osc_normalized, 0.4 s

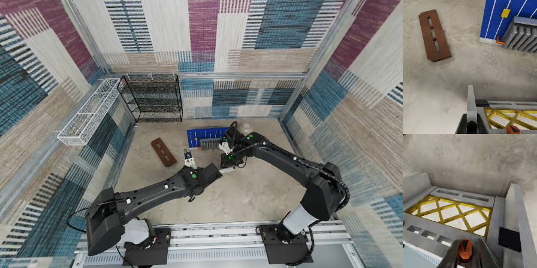R 279 -61 140, 5 34 -94, 30 -90 -31, 22. L 247 107 145, 64 17 -75, 26 -96 0, 10. Camera -46 56 799, 63 -1 -77, -3 -100 -1

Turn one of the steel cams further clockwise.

[0.000, 0.001, 0.002, -0.004, -0.005, 0.002, 0.79, 0.000, 0.000, 0.000, 0.000, 0.000, 0.000, 0.92]
